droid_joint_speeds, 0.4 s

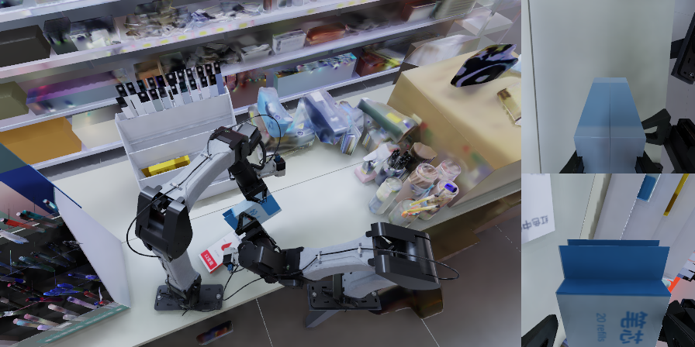R joints 82 75 26 13 54 -79, 181 44 127, 87 35 -34, 18 41 89, 92. L joints -29 99 89 -78 24 36, 248 11 170, -16 -38 -91, -89 -35 31, 36. Camera -154 2 886, 56 1 -83, -1 -100 -2

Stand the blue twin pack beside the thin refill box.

[0.43, 0.00, 0.00, -0.18, 0.03, 0.06, 0.00, 0.08, 0.16, 0.35, -0.18, -0.29, 0.14, 1.00]
